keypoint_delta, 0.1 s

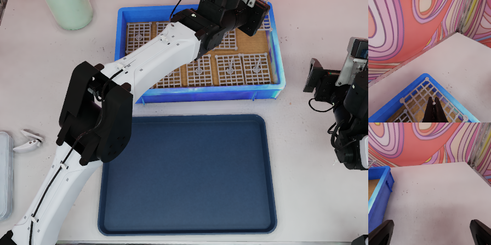R 319 622 416, 12 30 95, 99 3 -13, 96. L 153 581 559, 62 43 66, 73 0 -69, 3. Camera 725, -3 91 41, 100 3 0

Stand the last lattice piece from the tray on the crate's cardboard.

R500500500500500500500500500 L501509503497501500504501494
